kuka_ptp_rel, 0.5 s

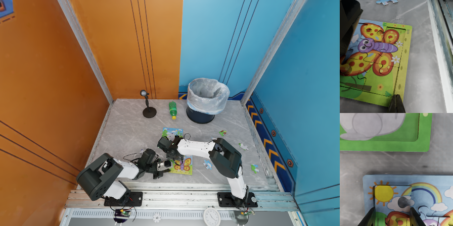R joints 59 118 81 -47 13 65, 240 22 23, 25 -3 -97, -11 -99 0, 39. L joints -37 83 12 24 37 34, 149 65 19, 6 -81 -59, -100 -8 0, 0. Camera -122 48 897, 64 1 -77, 1 -100 -1

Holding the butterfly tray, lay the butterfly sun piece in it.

R: PTP_REL {A1 0.20, A2 0.08, A3 -0.24, A4 0.24, A5 0.01, A6 0.20}
R: GRIP(36.0)
L: PTP_REL {A1 -0.20, A2 0.09, A3 -0.63, A4 0.69, A5 -0.48, A6 -0.27}
